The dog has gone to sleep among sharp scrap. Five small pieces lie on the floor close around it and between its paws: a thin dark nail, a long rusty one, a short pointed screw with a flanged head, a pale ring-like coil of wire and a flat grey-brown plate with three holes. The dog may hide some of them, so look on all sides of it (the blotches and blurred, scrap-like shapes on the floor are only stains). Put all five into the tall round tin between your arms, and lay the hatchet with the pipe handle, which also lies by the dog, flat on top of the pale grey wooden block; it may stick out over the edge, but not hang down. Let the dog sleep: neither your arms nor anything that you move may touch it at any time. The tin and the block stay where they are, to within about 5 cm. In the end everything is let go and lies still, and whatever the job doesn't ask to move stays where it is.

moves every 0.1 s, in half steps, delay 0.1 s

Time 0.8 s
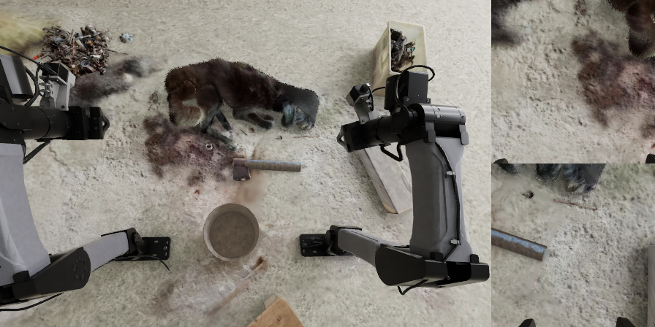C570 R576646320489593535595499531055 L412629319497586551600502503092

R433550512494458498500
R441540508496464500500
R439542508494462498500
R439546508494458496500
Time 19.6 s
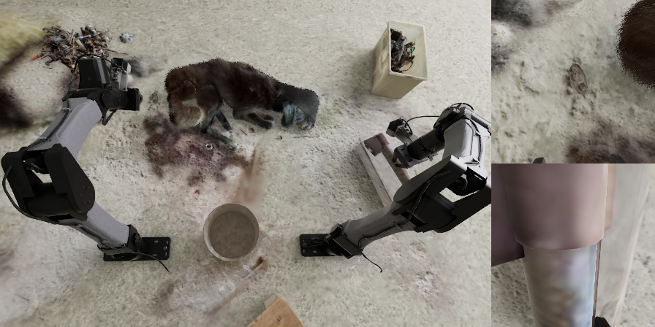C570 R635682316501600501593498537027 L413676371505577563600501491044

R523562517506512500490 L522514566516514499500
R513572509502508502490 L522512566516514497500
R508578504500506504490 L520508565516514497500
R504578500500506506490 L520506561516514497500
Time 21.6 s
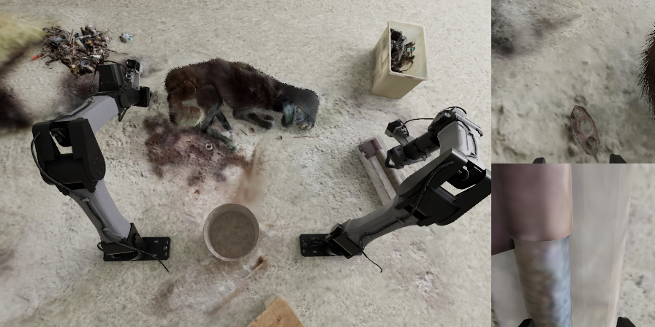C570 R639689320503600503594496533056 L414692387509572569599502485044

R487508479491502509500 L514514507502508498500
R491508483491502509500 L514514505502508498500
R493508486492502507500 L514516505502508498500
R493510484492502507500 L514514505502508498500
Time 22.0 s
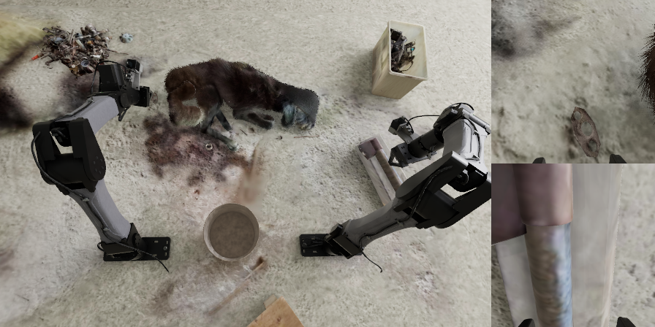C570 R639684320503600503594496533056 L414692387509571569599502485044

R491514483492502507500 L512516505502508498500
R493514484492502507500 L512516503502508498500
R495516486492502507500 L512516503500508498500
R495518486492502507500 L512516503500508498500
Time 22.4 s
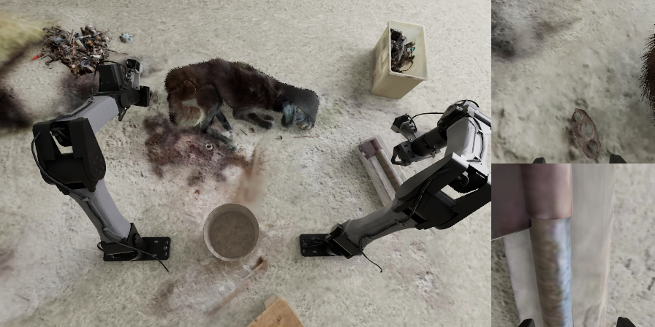C570 R639681319504600503594496533056 L414692388509571570599502485044

R495524486492502507500 L514516503500508498500
R493530486492502507500 L512516503500508498500
R495532486492502507500 L512514503500508498500
R495534488492502507500 L512514503502508498500
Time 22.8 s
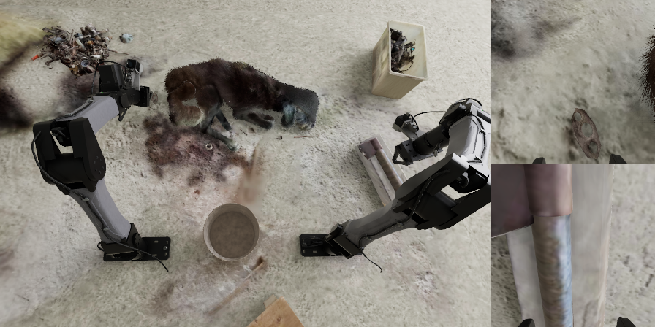C570 R639680319503600503594496533056 L414692388509571570599502485044

R495534488492502507500 L512514503500508498500
R497534488492502507500 L514514503500508498500
R497532488494502506500 L514514503500508498500
R497534490494502506500 L514514503500508498500
R497534490494502506500 L512514503500508498500
R497536488492502507500 L512514503500508498500
R497536488492502507500 L512510503502508498500
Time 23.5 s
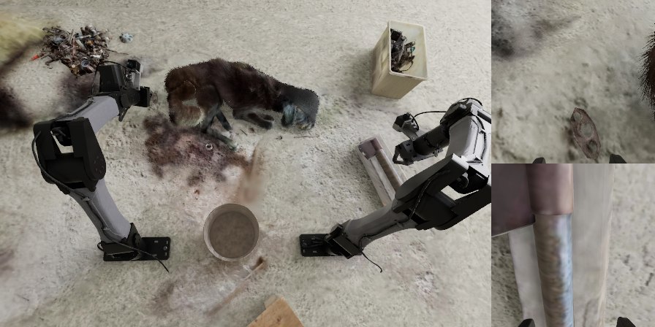C570 R638679319503600503594496533056 L414692388509571569599502485044

R497536490492502507500 L510506503502506498500
R497536490492502507500 L510504503502506498500
R497536490492502507500 L510504503502506498500
R497538488492502507500 L510504503502506498500
R497538488492502507500 L510504503502506498500
R497538488492502507500 L510504503502506498500
R497538488492502507500 L510504503502506498500
R497538488492502507500 L508506502
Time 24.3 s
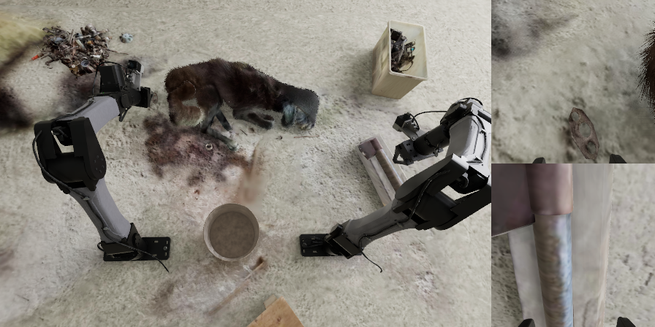C570 R638679319504600503594496533056 L415693388510571569599502484044

R497536488492502507500 L506506500
R495536490494502508500 L504506500
R496528496496500506500 L504504498
R498520498 L502504498
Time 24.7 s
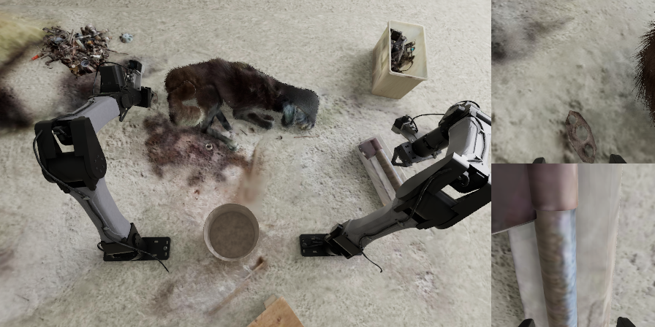C570 R638681318501600501595498533056 L415693388512571570598501482044

R500516502 L502506498
R500516502 L502506498
R500518502 L501514508502494500500
R500516502 L499522516502490502500
R500516502 L501530518502488502500
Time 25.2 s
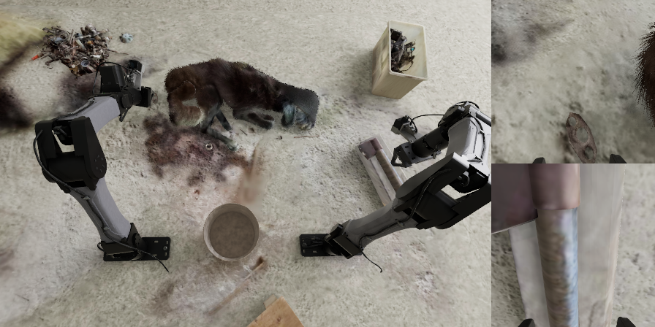C570 R638681317501600501595499533056 L415693389512570570598501482044

R500516502 L501532518502486502500
R500516502 L499524518504484500500
R500516502 L497520518506484500500
R500516502 L493522514506484500500
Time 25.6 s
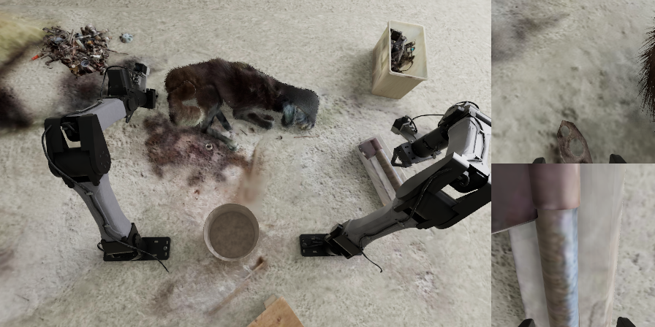C570 R638682317501600500595499533056 L417699391511570571599501483044

R500512502 L493526510504484500500
R500506504 L492530505502486502500
R502502504 L494530504502488502500
R502502504 L492534498498490502500
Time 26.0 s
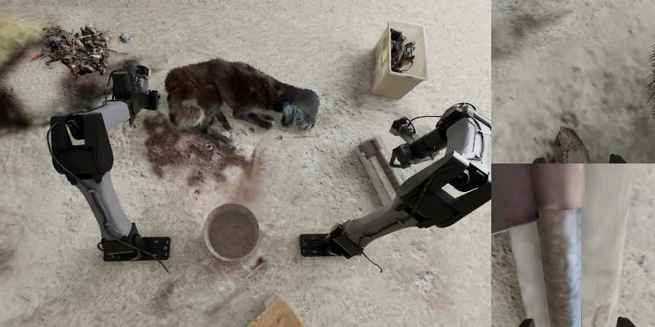C570 R638683317500600499595500532056 L418702392510568572599501485044

R502502504 L493538492494490502500
R502502504 L491536489492490501500
R502502504 L491536485490490501500
R502502504 L491544479486490501500
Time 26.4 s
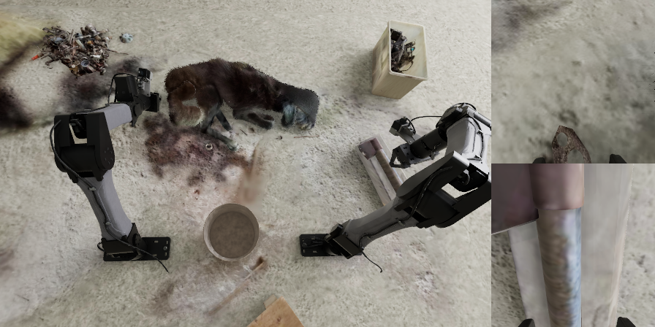C570 R638683317500600499595500532056 L418705392510568573599502485044

R502502504 L492552475482490501500
R500500504 L492558469480488501500
L492564467478488501500
L492570463476488498500
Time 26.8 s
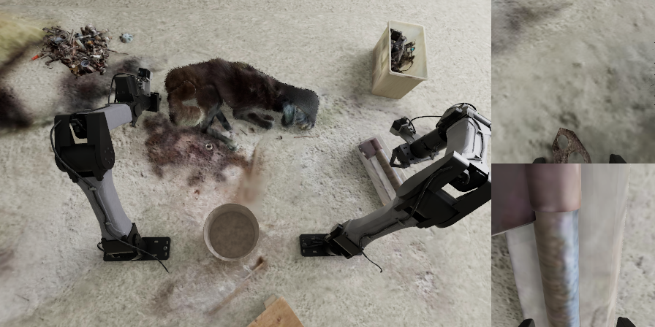C570 R638683317500600500595500532056 L418705393510568573599502485044

L493578459474488498500
L493578457472490498495
L493580455470490498495
L493582453470490498492
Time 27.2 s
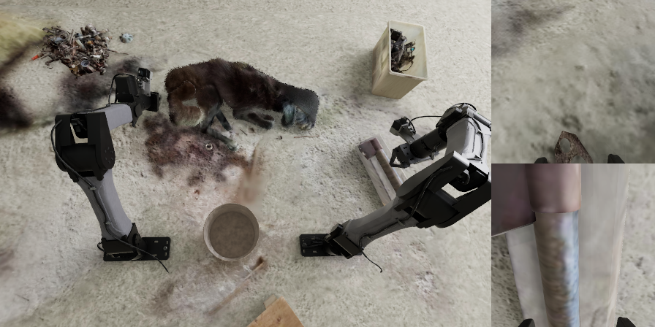C570 R638684318500600500595500532056 L417705393509567574599503486040

L495582452470490498492
L495582452468490498492
L497582450468490498492
L497582450468492496492
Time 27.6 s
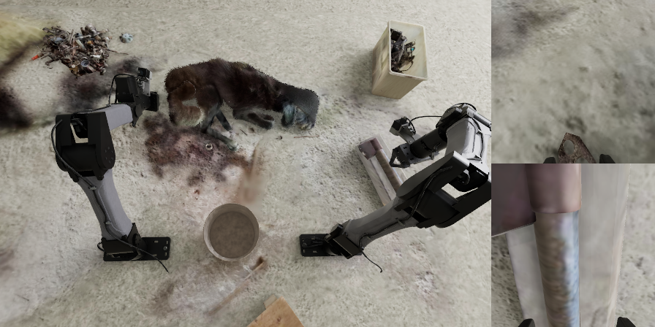C570 R638684318500600500595500532056 L417705394507566574599504487029

L499582448468492496492
L499560458474492496492
L500536470480494497495
L499514480486494497495
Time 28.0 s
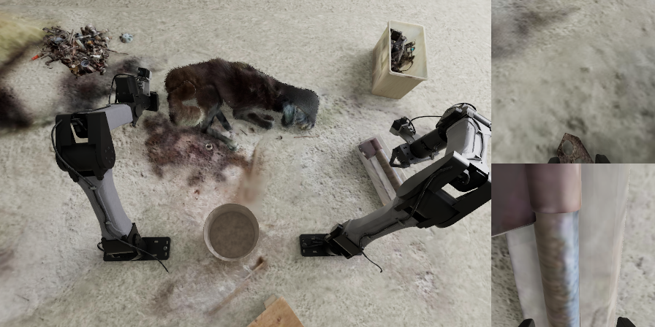C570 R638684318500600500595500532056 L417705394507566575599504487025

L501492490494496498506
L501462492494496498500
L498434496496496498500
L498414496496496498500
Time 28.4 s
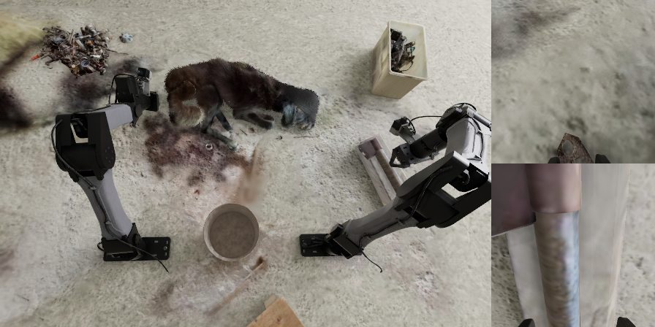C570 R638684318500600500595500532056 L417705394507567574599503487025

L500396496
L500398504
L500410506506496498500
L500430506506496498500
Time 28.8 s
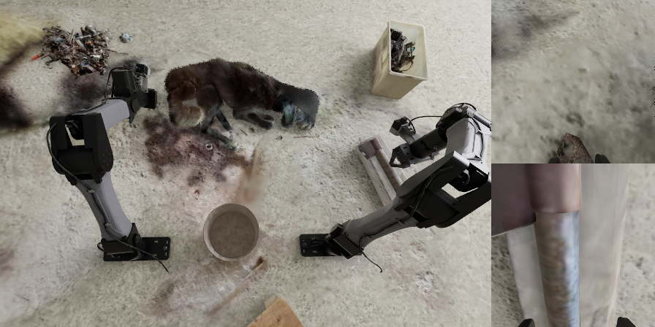C570 R638684318500600500595500532056 L417700392507569572599503487025

L500442504
L500442506504496498500
L499440508506496498500
L499438508508496499500
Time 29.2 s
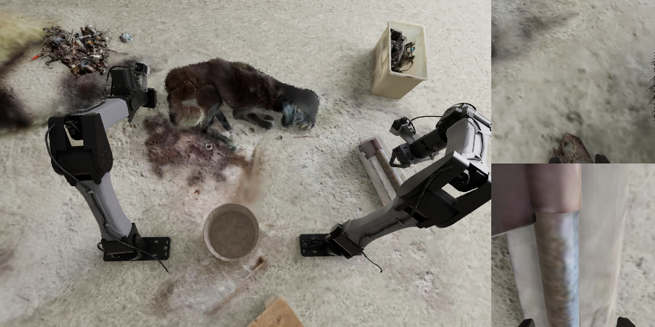C570 R638684318500600500595500532056 L417700392507570571599502487025

L499438510508496499500
L499438510508496499500
L499438510508496499500
L499438510508496499500
L499438510508496499500
L499440510508496499500
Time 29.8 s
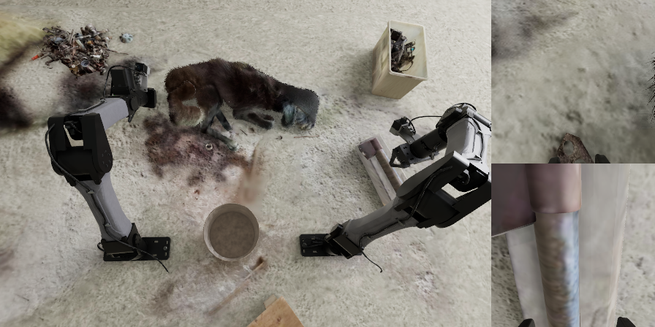C570 R638684318500600500595500532056 L417699392507570571599502487025

L499454508508496499500
L500478504
hold
L500506498
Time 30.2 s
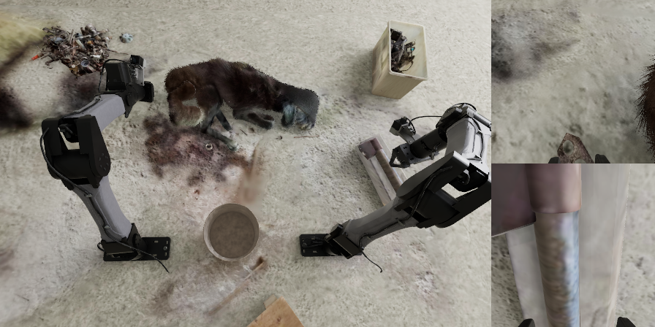C570 R638684318500600500595500532056 L417691393507567574599502489025

L500506498
L500506498
L500506498
L500506498
L500506498
L498506498
L498506498
L498506498
L498506498
R486480505502510502475 L499486486494506502500
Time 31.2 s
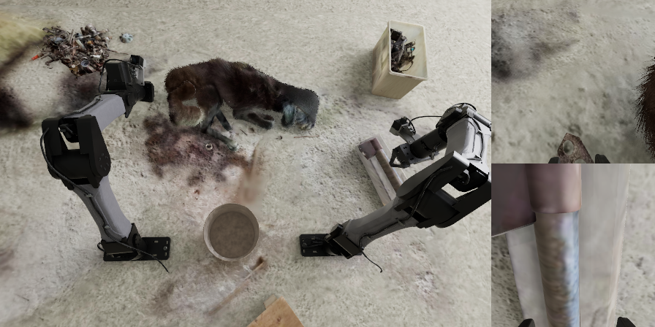C570 R638684318500600500595500532056 L417691393507567574599502489025

R471462510504518506475 L502464472490514501500
R459460513506528506486 L511450449490518501500
R447460517508532506500 L520432437494520502500
R443460518510534503500 L527434426494522502500
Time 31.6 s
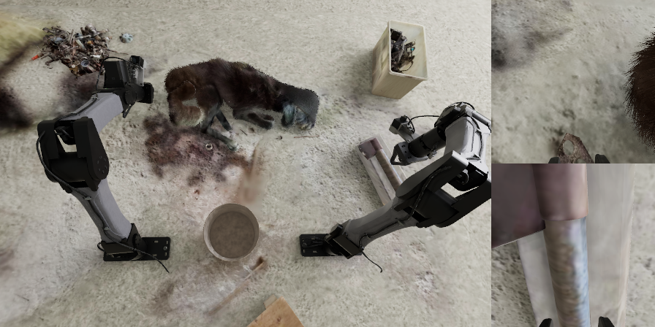C570 R635683319497600501597502526031 L418687389509570570599501486025

R455466511508528502500 L520472435490518501500
R451478513506530502500 L525498427486518501500
R447488519508532502500 L529510420484518501500
R436492526510536501500 L536502406484520501500
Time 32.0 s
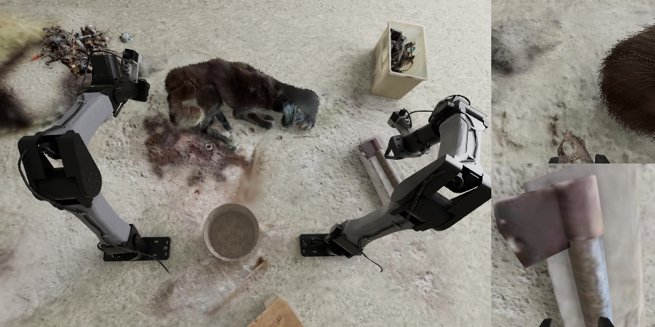C570 R628680321497600504599502514031 L420676382512570570598502481025

R454486527512530497500 L533490428492518501500
R458482531514532495500 L536482430494518502500
R458486531516534495500 L539492424492518501500
R444488533514534497500 L542498408488520501500
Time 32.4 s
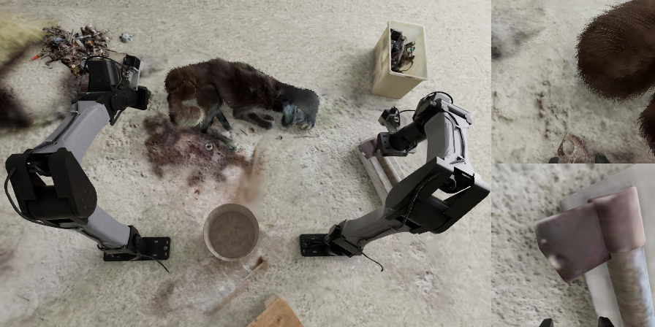C570 R619680323496600506600503502031 L424672371515571568597503476025

R458486529514528497500 L535502426488518501500
R462486532514530495500 L535502426488516501500
R462490530514534493500 L539506422488516501500
R452492529513534491500 L544510407486518503500
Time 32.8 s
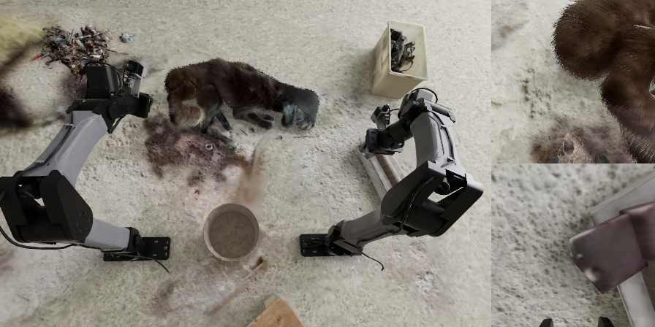C570 R610681326497600508600504491031 L429667361518573566596503471025

R468488526513528491500 L533510428488516503500
R472488526513530491500 L530510430488512503500
R472488528515532489500 L533516424486512505500
R458490529515534489500 L540520406484512505500
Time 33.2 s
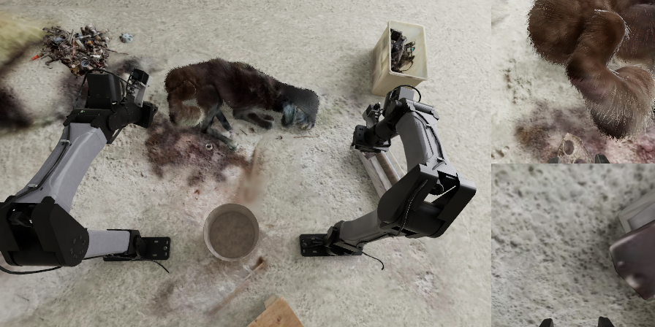C570 R601682329498599510598504480031 L435664351522574564594503465025

R454490531515534489500 L542516404486510505500
R460490534515536489500 L538516408486508507500
R464492534515536487500 L538520410484508507500
R480490527515530487500 L520528433484502507500
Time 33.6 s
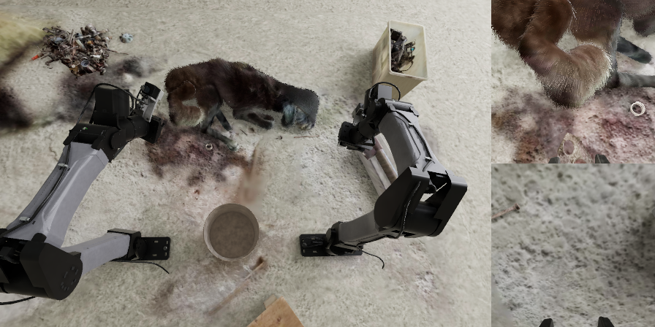C570 R591683332500599512595504470031 L445661338527575561590503457025

R480496527513530489500 L518530433484502507500
R476498529511532489500 L522530429484502507500
R466502534511532487500 L533528418484504507500
R460500538513532487500 L535522414486504507500
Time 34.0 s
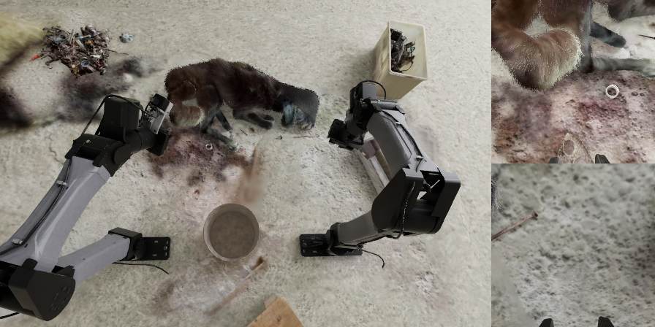C570 R584684334502599514592503460031 L451661328529577557588503452025

R461500544515534487500 L533522416485504509500
R467496546515534489500 L527526422485502509500
R467494548517534489500 L527528424485500511500
R465490552519536487500 L525528423485500511500
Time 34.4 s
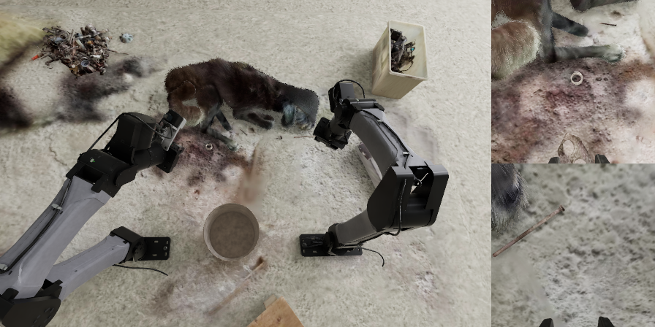C570 R576686335505599514588502452031 L460659317533578554584502446025

R465488552519534487500 L523526427487498513500
R465490550517532487500 L522520431489498511500
R469492546517532487500 L524514433491498511500
R471492542515532487500 L526508438491496509500
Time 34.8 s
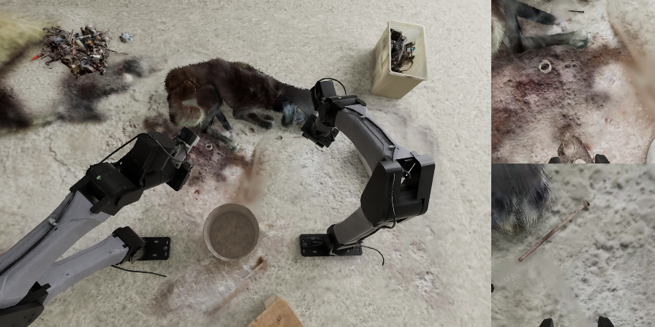C570 R567687338510598515581501442031 L469658304535580549580502440025

R470492538515532487500 L528508440493496512500
R470492536513532487500 L530506442493496512500
R472494532511530487500 L531506446495496512500
R474496530511528485500 L533508448495496514500
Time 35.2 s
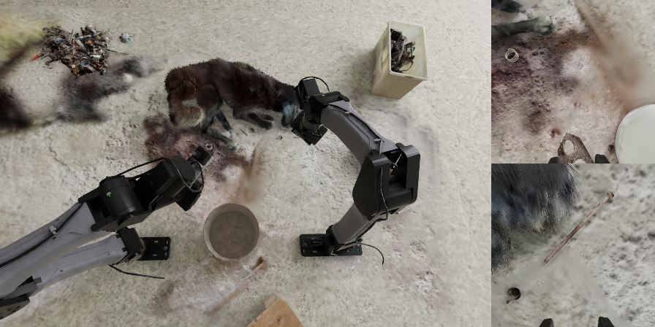C570 R560688341513598517575502434031 L476659292536582544576501435025

R476496525509528485500 L535512448497498514500
R477496523509528485500 L537510448497498512500
R481496523509526485500 L541514452499500510500
R485496521509524485500 L545516455499500510500
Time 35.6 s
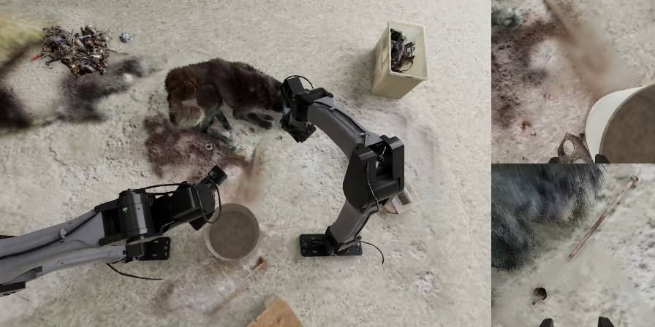C570 R552690345516597518568502427031 L485659279537584539571501430025

R489498519507524484500 L551520455499502508500
R497494516507518486500 L534516476501498508500
R497496516507518486500 L535530482502500506500
R495496516507518484500 L541542483502504506500
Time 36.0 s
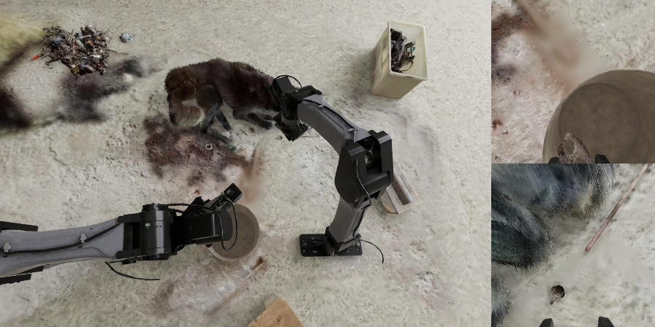C570 R548691347518597518562503421031 L492661270537586535567500426024

R491498517507518484500 L550550477500508506500
R493500516507518484500 L553566481500510506500
R501500512505516486500 L553580485498512506500
R505500512507516486500 L549588483498514506500
